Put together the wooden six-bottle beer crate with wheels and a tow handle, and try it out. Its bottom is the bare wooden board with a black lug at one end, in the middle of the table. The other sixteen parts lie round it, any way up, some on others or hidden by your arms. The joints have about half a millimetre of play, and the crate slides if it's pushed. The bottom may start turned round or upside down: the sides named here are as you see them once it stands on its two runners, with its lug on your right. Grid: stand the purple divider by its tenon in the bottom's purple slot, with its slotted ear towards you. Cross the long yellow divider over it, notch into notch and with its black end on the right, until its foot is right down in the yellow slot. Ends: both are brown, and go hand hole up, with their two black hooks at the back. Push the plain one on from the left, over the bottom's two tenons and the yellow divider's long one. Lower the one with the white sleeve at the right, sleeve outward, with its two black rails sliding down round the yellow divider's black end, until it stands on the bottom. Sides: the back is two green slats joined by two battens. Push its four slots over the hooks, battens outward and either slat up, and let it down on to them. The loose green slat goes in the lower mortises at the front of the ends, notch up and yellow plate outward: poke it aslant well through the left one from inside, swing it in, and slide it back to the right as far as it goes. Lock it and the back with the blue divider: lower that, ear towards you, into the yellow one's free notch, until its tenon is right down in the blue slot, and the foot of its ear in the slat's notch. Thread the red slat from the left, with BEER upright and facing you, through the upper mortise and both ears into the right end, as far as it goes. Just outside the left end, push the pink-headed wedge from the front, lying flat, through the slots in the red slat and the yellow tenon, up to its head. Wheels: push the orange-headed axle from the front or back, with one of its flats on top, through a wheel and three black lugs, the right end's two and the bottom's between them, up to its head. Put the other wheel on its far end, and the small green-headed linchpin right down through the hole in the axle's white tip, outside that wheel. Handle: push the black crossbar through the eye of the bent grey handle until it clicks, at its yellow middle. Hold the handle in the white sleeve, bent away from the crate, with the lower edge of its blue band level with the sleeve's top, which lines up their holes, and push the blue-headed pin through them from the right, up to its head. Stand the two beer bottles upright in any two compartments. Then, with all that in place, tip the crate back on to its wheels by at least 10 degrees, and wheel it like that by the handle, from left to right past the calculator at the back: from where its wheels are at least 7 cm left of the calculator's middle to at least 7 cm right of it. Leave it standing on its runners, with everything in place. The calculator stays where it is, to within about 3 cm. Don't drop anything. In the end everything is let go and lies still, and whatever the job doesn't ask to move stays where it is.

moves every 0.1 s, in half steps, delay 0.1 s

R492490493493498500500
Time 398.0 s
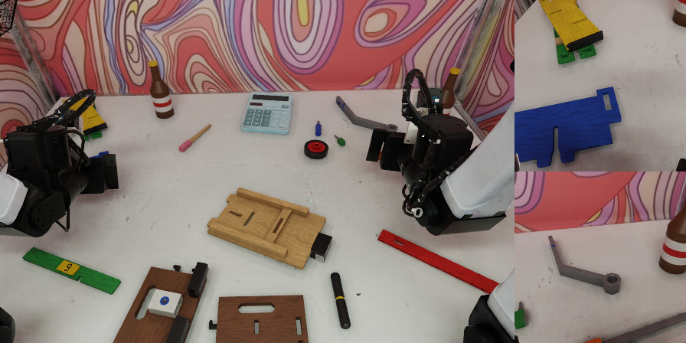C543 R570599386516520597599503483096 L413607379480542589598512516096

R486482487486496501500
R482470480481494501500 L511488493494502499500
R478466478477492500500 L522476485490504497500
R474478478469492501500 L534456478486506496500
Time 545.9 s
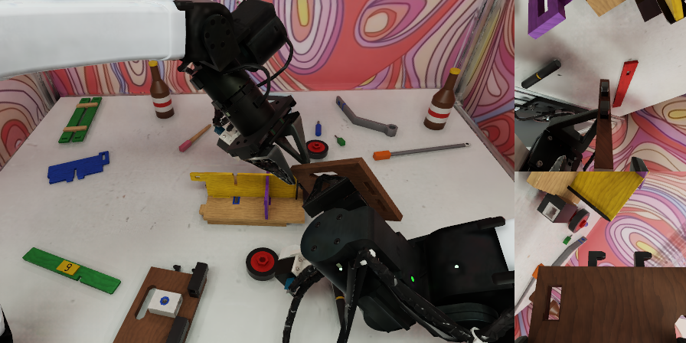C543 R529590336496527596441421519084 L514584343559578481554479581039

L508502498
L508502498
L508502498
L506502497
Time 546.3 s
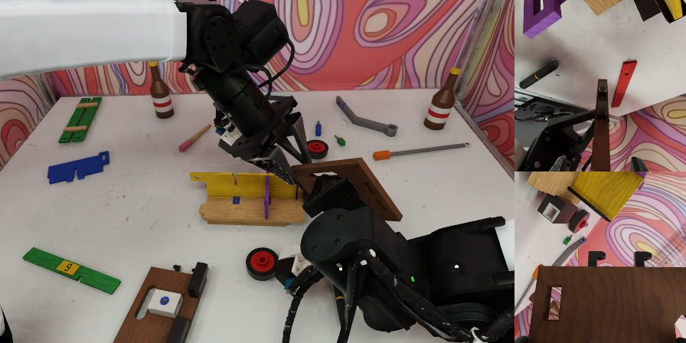C543 R529590336496527596441421519084 L515584343559578481554479581039

L504500498
hold
hold
hold
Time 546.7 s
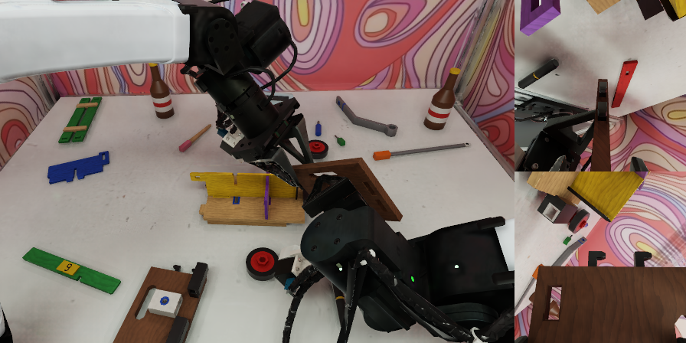C543 R529591336496527596441421519084 L515585343559578481554479582039

L500498500501500498461
L500498500501500498461
L500498500500502500482
L498498499500502500491
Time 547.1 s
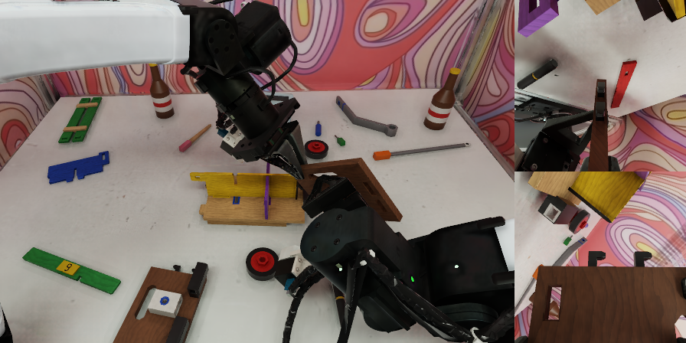C543 R529591336496527596441422519084 L515585343559578481554479582010

L500496500500502500491
L498498499500500500491
L500496500
L501496498
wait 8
R500498500500500500514
R500498500500500500509
R500498500500500500508
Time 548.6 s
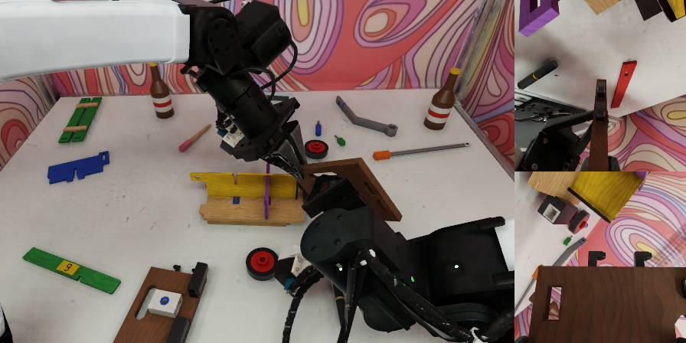C543 R529591336495527596441421519088 L515585343559578481554479582010

hold
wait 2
R500496484
R500494468
R502490457
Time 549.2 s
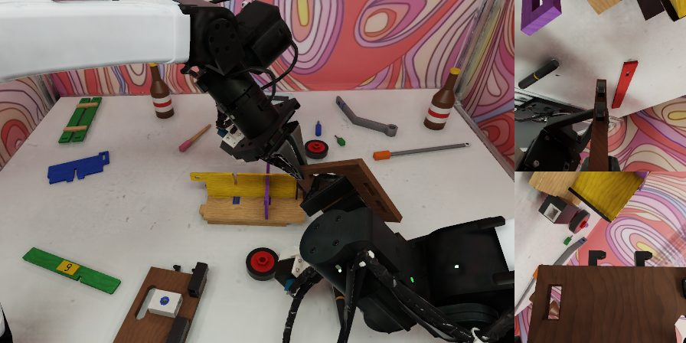C543 R529590335495527596441421519092 L515585343559579481554479582010

R511492458
R517492463 L500498507
R524494467499508497500 L501498505
R522500485491512499500 L490478522509496496490
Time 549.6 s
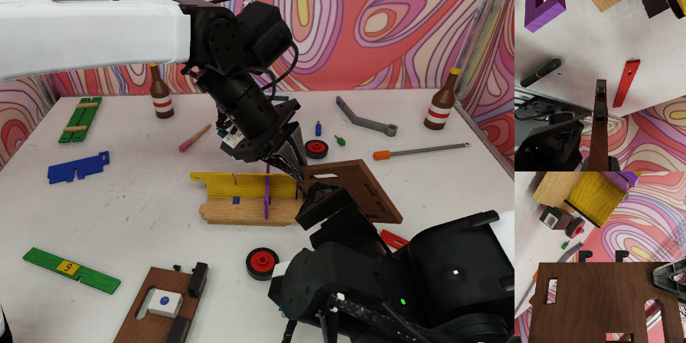C543 R526588328492528596442421518092 L515585342559578480554480582010

R516502500483516502500 L477458535515494495490
R507506511474516505500 L468434544521492491490
R498512515465516508500 L456414551528492488490
R493518512466512506500 L455410541528494488490
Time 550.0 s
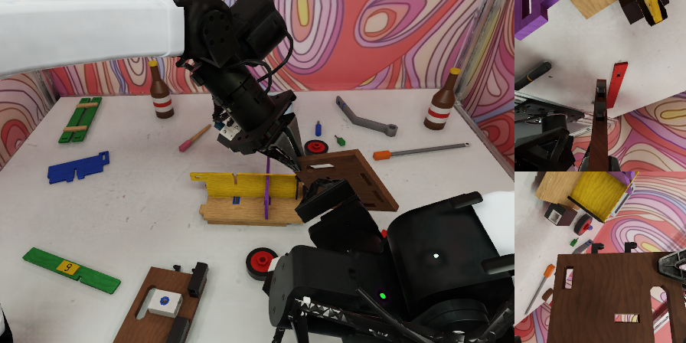C543 R526586328497534594447420527092 L514582347561578486551475582010

R489522510466510506463 L452410535528496491490
R488524509464508507463 L450416534529496494490
R487524511463508508481 L445420535530496497490
R488520505471504506500 L455438525524498498490
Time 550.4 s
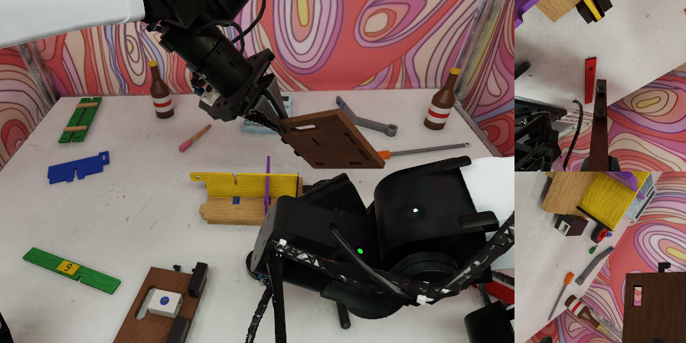C543 R524587331502547588454422542056 L508569353565576498547462580010

R486522504471502506500 L450436522526498499490
R486522504471502506500 L446434522528498500490
R482520511467506509500 L436424527532496500490
R485516505474502505500 L447434523529496498490
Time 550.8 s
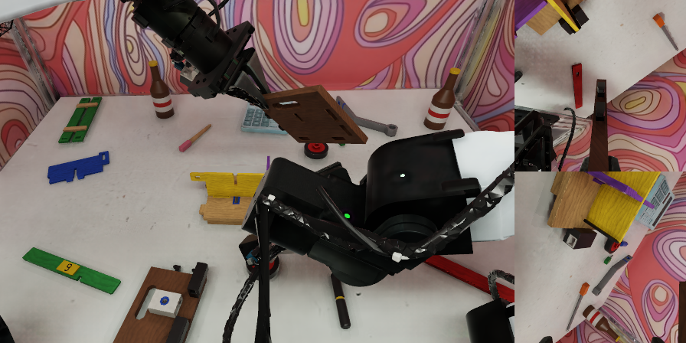C543 R522588333502557582461425553056 L501561358565575508545453576010

R485518503473502507500 L445434519531496499490
R485520503469502510500 L442436517531496502490
R482520508467504513500 L431430523535496504490
R485518503472502509500 L445440519529496503490
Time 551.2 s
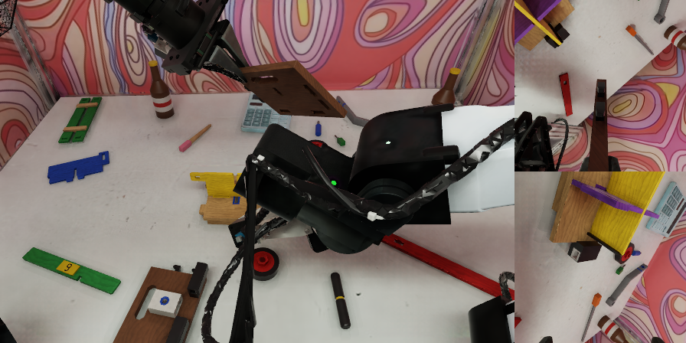C543 R520588336501566576469429563056 L494553361565574519542444571010

R484520500471500511500 L441438514529498505490
R480520502470500512500 L436440511532498509490
R480518507468504516500 L424436516535496511490
R474516508466504519500 L415432515540496514490
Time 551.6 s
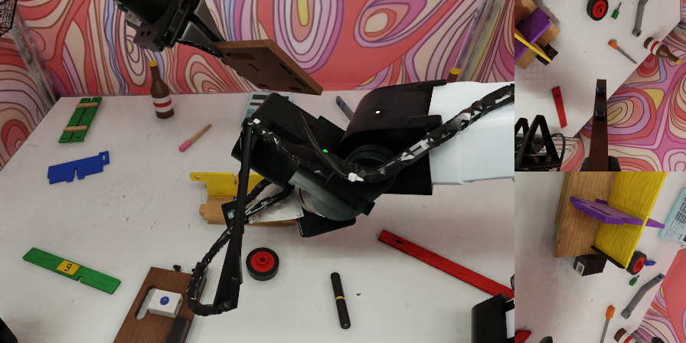C543 R517589338499573568476434571056 L486545364563572530542437565010

R470518508464502523500 L411432513541496517490
R472518504465502521500 L421442509537498519490
R467520504462502526500 L417454512536500526490
R461518507459502531500 L410464515536502533490
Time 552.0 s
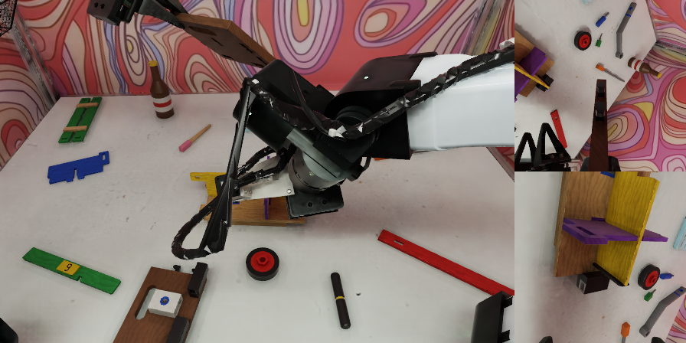C543 R514589342493581558485442580056 L474536367557570543545429555010

R471516502467502525500 L428476512528502528490
R466514503467502529500 L433488512525506533490
R460514505465502533500 L435500513523510539490
R453512517461504542500 L436520523519514546490
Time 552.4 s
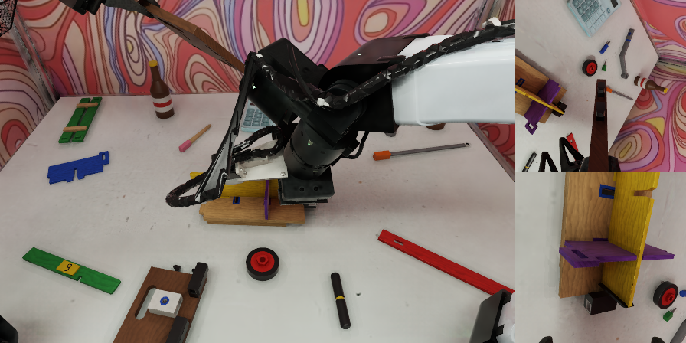C543 R511591345485587547494452587056 L464534369548571550555430546010

R448510518461504547500 L439538529514516552490
R443508515462500550500 L453558533507522552490
R438506515463498552500 L464578537498526552490
R437502517466498554500 L477594535491528551490
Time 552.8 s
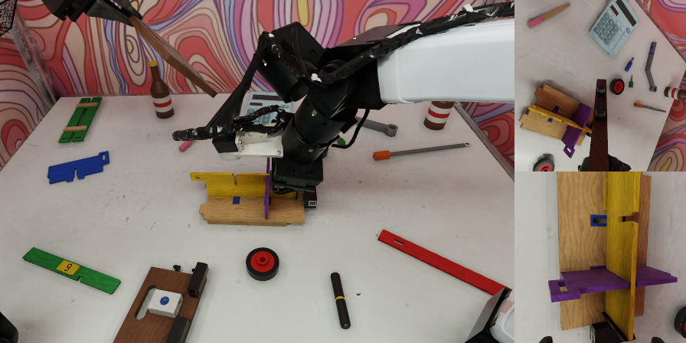C543 R507592350471589535507466594056 L458539372537578551572441537010

R436500518468496555500 L485600530488530549490
R447496508475496543500 L488576521491524536490
R447494511477494544500 L492580514487524534490
R446490513477494547500 L493586512485526533490
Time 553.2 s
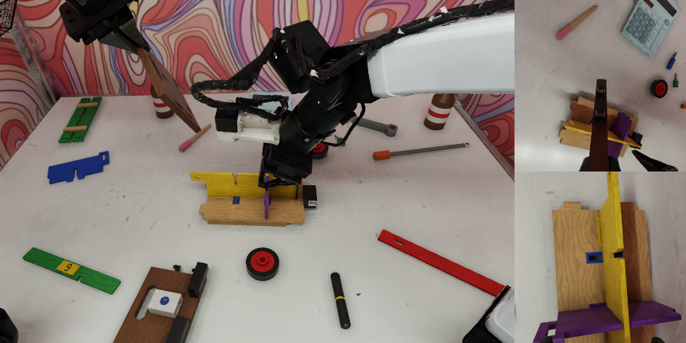C543 R501594355454585525514479597056 L456551377527586543586458531010

R454492512480494542500 L494578510486522529490
R453492514482494543500 L499592506480524530490
R451490513483492546500 L501594503478526529490
R456494512483494541500 L498584499482524527490
